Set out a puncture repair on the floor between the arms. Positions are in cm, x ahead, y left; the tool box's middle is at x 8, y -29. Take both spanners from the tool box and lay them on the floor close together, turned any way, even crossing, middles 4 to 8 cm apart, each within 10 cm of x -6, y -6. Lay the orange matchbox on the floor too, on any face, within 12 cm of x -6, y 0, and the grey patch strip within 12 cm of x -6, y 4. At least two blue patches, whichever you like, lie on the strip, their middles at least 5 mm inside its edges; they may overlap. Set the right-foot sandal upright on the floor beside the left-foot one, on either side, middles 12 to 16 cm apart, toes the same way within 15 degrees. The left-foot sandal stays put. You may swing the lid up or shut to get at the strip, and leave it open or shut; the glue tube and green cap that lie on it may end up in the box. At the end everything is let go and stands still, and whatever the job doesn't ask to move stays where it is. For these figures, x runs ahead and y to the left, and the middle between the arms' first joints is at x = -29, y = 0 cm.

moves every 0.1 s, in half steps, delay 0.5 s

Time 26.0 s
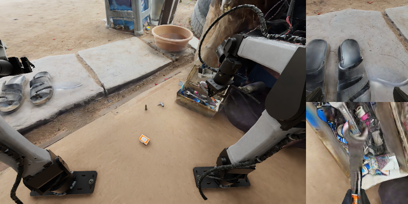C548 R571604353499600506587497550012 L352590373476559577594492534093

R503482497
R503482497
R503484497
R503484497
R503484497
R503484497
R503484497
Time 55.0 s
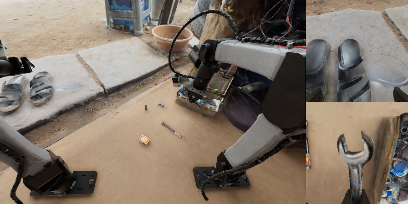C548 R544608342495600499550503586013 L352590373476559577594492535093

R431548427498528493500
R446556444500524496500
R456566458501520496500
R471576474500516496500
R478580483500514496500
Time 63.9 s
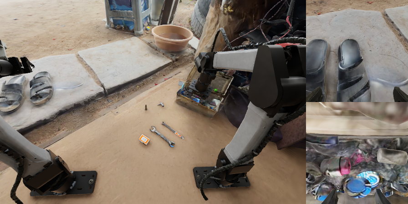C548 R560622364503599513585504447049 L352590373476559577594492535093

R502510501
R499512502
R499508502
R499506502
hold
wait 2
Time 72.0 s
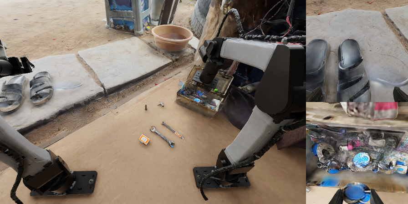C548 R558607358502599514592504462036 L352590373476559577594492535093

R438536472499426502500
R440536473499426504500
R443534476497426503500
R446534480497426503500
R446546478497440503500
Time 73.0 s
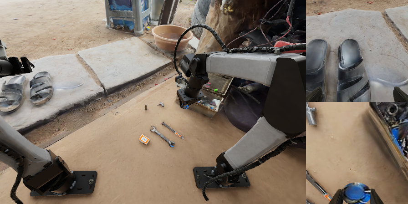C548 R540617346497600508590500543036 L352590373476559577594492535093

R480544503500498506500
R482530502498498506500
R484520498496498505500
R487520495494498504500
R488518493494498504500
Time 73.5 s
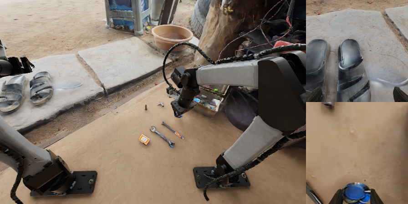C548 R536629342497600506585500553036 L352590373476559577594492535093

R488518491494498504500
R488518491494498504500
R488518491494498504500
R488518491494498504500
R489518489492498504500
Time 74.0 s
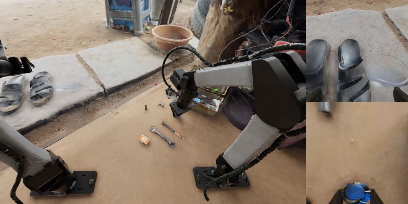C548 R535630343496600508585499553036 L352590373476559577594492535093

R489518489492498504500
R489518489492498504500
R489518489492498504500
R486524486492498504506
R483530483492498504500
R485528484495498502500
R490522488
R494508493497502503514
R497498497
R499492497495502502515
R500484500497502503506
R496460500
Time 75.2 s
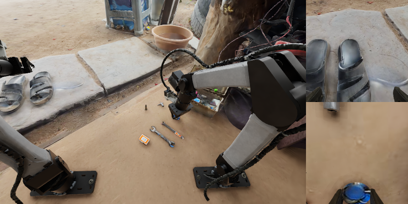C548 R534633342495600507584500554036 L352590373476559577594492535093

R494436504
R501418509500508504500
R509414510500514504500
R530432516498538506500
R546450519496560505500
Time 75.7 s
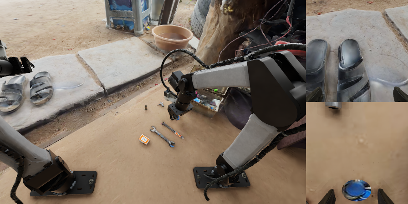C548 R534631342496600506584501554055 L352590373476559577594492535093

R556462527497576507500
R556464534499582508500
R554462539503586510500
R554458544505586508500
R554462544505588508500
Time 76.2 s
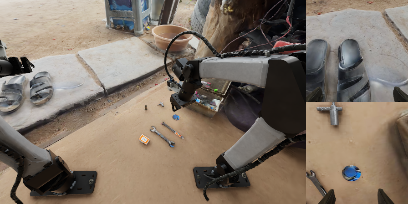C548 R537618346494599509591501542055 L352590373476559577594492535093

R552466543505588508500
R550476538503588510500
R546484537502590507500
R548506537500572506500
R550524538499552502500
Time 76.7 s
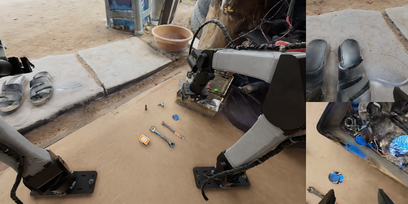C548 R550611354495599514599506487055 L352590373476559577594492535093

R542542531500532500500
R529552530503518499500
R515540523503508499500
R510530514
R507518511
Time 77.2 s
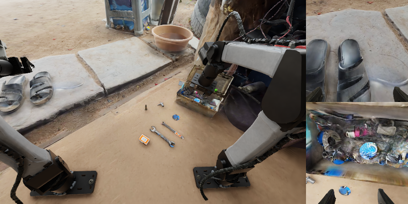C548 R559610360497599515585510448055 L352590373476559577594492535093

R506512507
R505512504
R506512502
R506512502
R506512502
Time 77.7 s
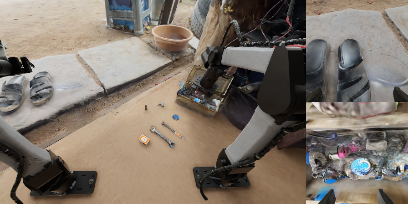C548 R562615363498599516581511443055 L352590373476559577594492535093

R506512502
R506512502
R506512502
R504512500
R504508500
R502504501
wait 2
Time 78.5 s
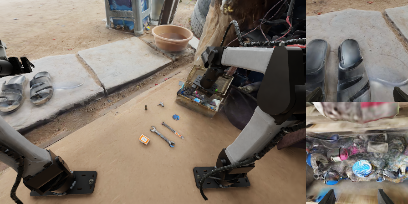C548 R562615363498599517581511442055 L352590373476559577594492535093

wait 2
R501514498501496498500
R499526497499490497500
R499532497499488497500
R497528501501486498500
R497524503503490499500
R496522505503492499500
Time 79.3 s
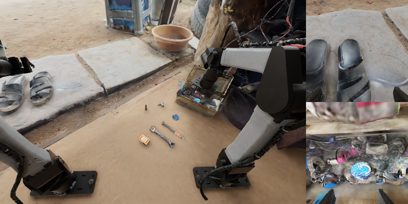C548 R562617364499599516581511442055 L352590373476559577594492535093

R496514505502494501500
R496508505502494501500
R497502503
hold
hold
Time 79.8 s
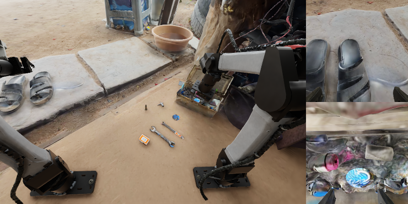C548 R562622363499599515583509445055 L352590373476559577594492535093

hold
hold
hold
hold
hold
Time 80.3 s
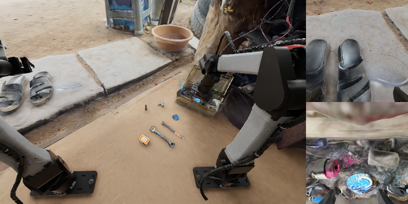C548 R562623363499599516583510446055 L352590373476559577594492535093

hold
hold
R498504499
R498508499
R501512498
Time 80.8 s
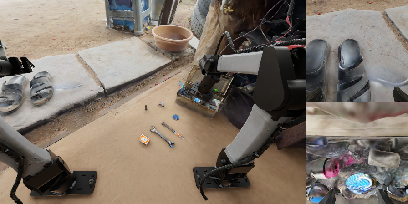C548 R562624363499599516584509447055 L352590373476559577594492535093

R500514500
R499510502
R499506502
R499506502
R499506502
R499506502
R499506502
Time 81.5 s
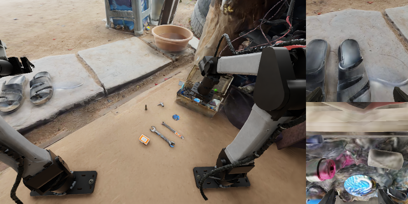C548 R562625363499599516584510447055 L352590373476559577594492535093

R499506502
R501506503
R501506503
R501506503
R501506503
R501506503
R501506503
R501506503
R501506503
R497506507
R493506512
R490506515501500503500
R490506522
R490506520
R492506521
R492506521504500501495
R492506521504500501495
R492506521504500501495
R490506520506500502495
R490506520506502502495
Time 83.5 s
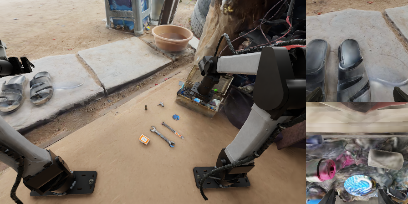C548 R562625363499599515584509447055 L352590373476559577594492535093

R490506522505500504495
R488506521505500504495
R487506523507500505495
R487504523507500505500
R486504525506500507500
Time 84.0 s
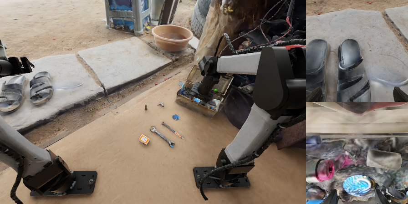C548 R563625362500599514584508447046 L352590373476559577594492535093

R485504524506500507500
R485504524506500507500
R487504523510498512504
R487502523514498518500
R488504521514498518500
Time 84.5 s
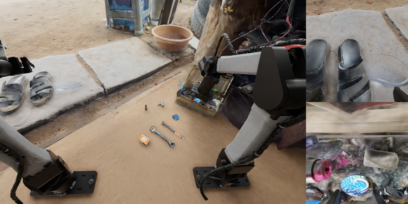C548 R563625362500599514584507446040 L352590373476559577594492535093

R486504520511498515500
R486506520509498510500
R486506520508496507500
R486506520508496507500
R488506521508498507500
R488506521508498507500
R488506521508498507500
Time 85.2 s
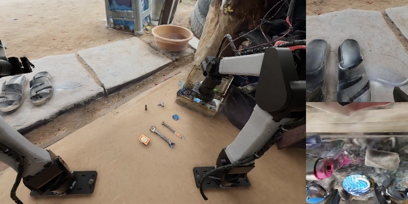C548 R563625362496598517584513447044 L352590373476559577594492535093

R486506520508498507500
R486506520508498507500
R488506521508498507500
R488506521508498507500
R488506521508498507500
R488506521508498507500
R488506521508498507500
R486506520508498507500
R486506520508498507500
R486504520509498510500
R487502518509498510500
R483502517510496512500
R483500517510496512500
R483500517508496512500
R483500517507496509500
R483500517507496509500
R483500517507498509500
R485500518507498509500
R485500518507498509500
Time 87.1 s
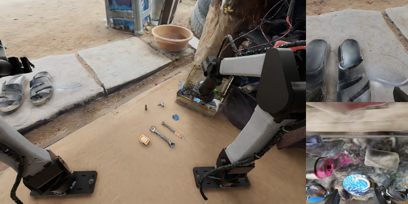C548 R563625362494598518583515447044 L352590373476559577594492535093

R485500518507498509500
R485500518507498509500
R485500518507498509500
R485500518507498509500
R485500518507498509500
R485500518507498509500
R485500518507498509500
R485500518507498509500
R483500517507498509500
R483500517507498509500
R485500518507498509500
R485500518507498509500
R485500518507498509500
R487496512507498509500
R490490509507498509500
R493486508504500506506
R493484506502504501506
R497486507496510494512
R504486508492516486510
R504486508493514489505
R506486507495512490500
R507486503498508493500
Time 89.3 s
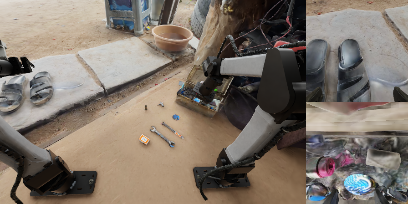C548 R562625363493598519583517447049 L352590373476559577594492535093

R507484505498506493500
R505484504500504496500
R504484506500504496500
R504484506
R504484506
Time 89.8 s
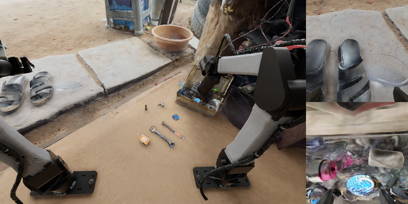C548 R562625363497599516581512443059 L352590373476559577594492535093

R504484506
R504484506
R504484506
R502486505
R502492501
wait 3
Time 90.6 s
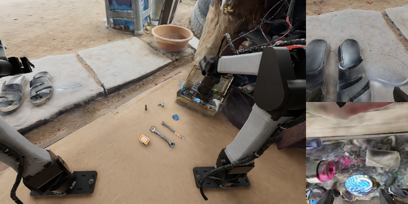C548 R562624363498599516580512442059 L352590373476559577594492535093

hold
hold
hold
hold
R499504502
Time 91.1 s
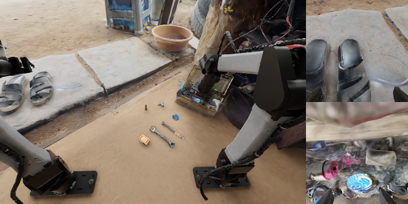C548 R562623363499599516580510441059 L352590373476559577594492535093

R499510502
R499516502
R497522501
R498520499
R499518497
R500516494
R501518492
R501518492
R501518492
R502516490
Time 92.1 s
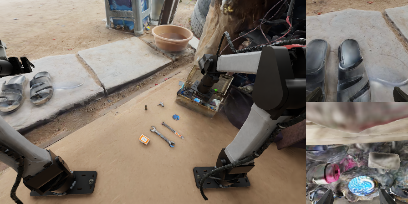C548 R562624365499599517580511441059 L352590373476559577594492535093

R502516490
R502516490
R502516490
R502516490
R501512492
R501510496
R501510496
R501510496
R501508496
R501510496
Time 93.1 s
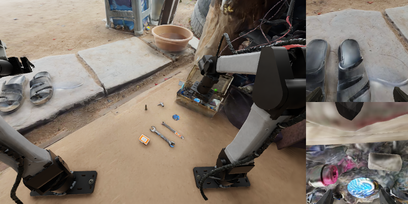C548 R562625364499599517580511441059 L352590373476559577594492535093

R501510496
R501510496
R501510496
R501508496
R501510496
R496508500
R492508504499500502500
R488508508
R482508513502498505500
R483508511
R485506511502498507500
R487506512502498507495
R485506511502498507495
R485506511502498507495
R485506511502498507495
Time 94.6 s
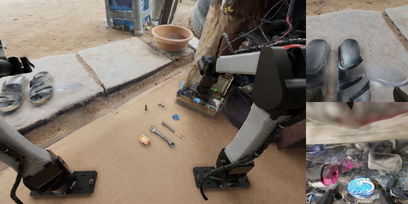C548 R562625364501599517580509441059 L352590373476559577594492535093

R485506511502498507495
R485506511502498507495
R488506510500500506495
R491506507500500504495
R492506505499500504495
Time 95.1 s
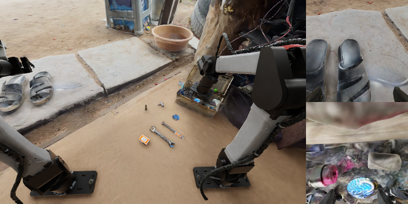C548 R562625364501599517580509441052 L352590373476559577594492535093

R494506504499500502495
R495506502499500502495
R495506502
R498506499
R498506499
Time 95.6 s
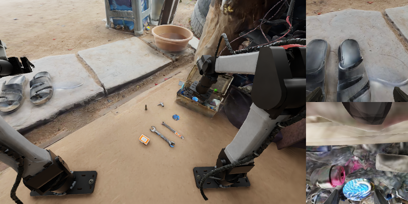C548 R561625365499598518580512441044 L352590373476559577594492535093

R498506499
R498506499
R498506499
R498506499
R498506499
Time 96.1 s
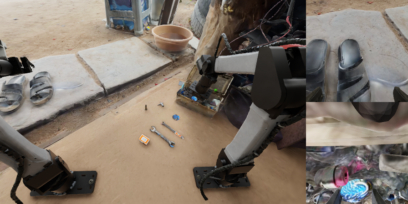C548 R560625366498598519580513441040 L352590373476559577594492535093

R498506499
R498506499
R498506499
R498506499
R498506499
R498506499
R498506499
R498506499
R498506499
R498506499497500501495
R498506499497500501495
R501506498497500501495
R501506496496500500495
R503506497496500499495
R503506497496500499495
R504506495496500499495
R504506495496500499495
R503506497496500499509
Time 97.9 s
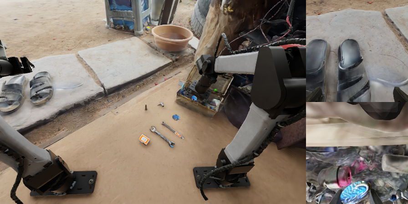C548 R559625366497598519580514441033 L352590373476559577594492535093

R504494495
R504482495
R505482493
R504484495
R504484495
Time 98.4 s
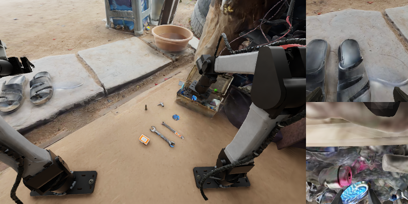C548 R559625366497598519580513441032 L352590373476559577594492535093

R505484498
R505484498
R505484498
R504472500
R504460501
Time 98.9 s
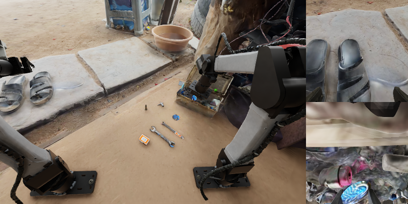C548 R559625366497598518580513441031 L352590373476559577594492535093

R503452503
R504448508
R504434506
R504420501
R504412500
R504410495
R506444485
R505474476
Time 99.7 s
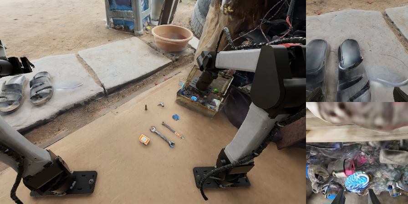C548 R559619367498599516580512441031 L352590373476559577594492535093

R507488477
R505486481
R505478493506500500500
R504474495508500501500
R504474495508500501500
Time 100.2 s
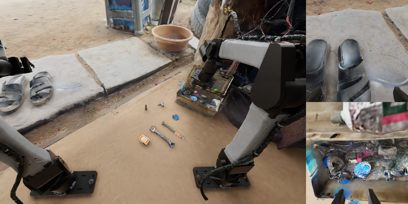C548 R559611367498599515580511441031 L352590373476559577594492535093

R504474495508500501500
R503474497508500501500
R503474497508500501500
R501476498506498500500
R501484498
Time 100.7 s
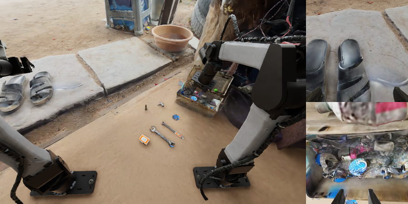C548 R560612365498599514580510441031 L352590373476559577594492535093

R501486498
R501486498
R501486498
R501486498
R503486499
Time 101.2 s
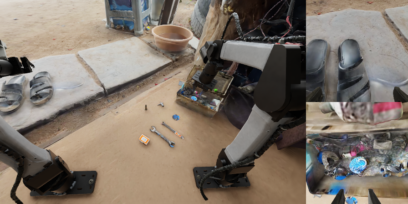C548 R560611365498599516580511441031 L352590373476559577594492535093

R503486499
R501486498
R501486498
R501486498
R501486498
R502506501507494505514
R504526501510490508500
R502544505512486513509
R501550513514484514500
R498538523515488512500
R495526526514490508500
R495522524513494505500
R496528518509496504500
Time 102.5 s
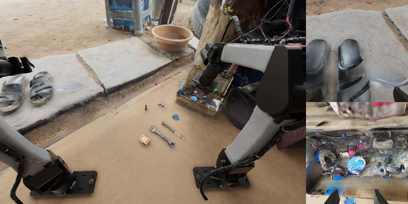C548 R560615363495599516581513443045 L352590373476559577594492535093

R498524512505498504500
R498514512
R500510511
R500510506
R500510504
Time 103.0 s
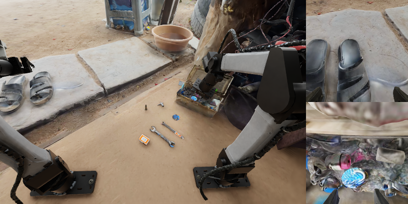C548 R560621364491597520583519448046 L352590373476559577594492535093

R500512504
R500512504
R500512504
R501512503
R501512503
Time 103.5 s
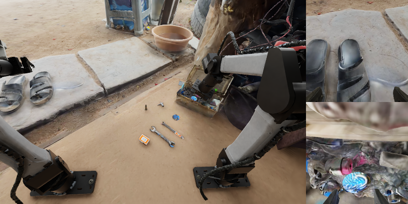C548 R560622365490597522583520448046 L352590373476559577594492535093

R501510503
R499510502
R500510500
R500510500
R500510500
R500510500
R500510500
R500508500
R500506500
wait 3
R500506500
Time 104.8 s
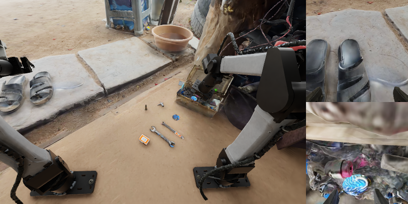C548 R560623366489597522583521449046 L352590373476559577594492535093

R500512500
R500516500
R501518503
R501512503
R501512503
R501512503
R501512503
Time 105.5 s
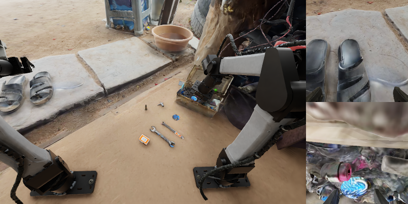C548 R560624365489597522583521449046 L352590373476559577594492535093

R501512503
R501512503
R501512503
R501512503
R501512503
R501512503
R501512503
R501512503
R501512503
R501512503
R501512503
R502508505
R504502506499500497500
R505498508
R507494511
R505494510
R505494510
R505494510
R505494510
R505496510
R504500508
R504504508
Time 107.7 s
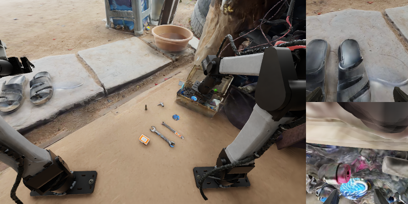C548 R560624365488597521583521449046 L352590373476559577594492535093

R504508508
R504506508
R504506508
R504506508
R504506508
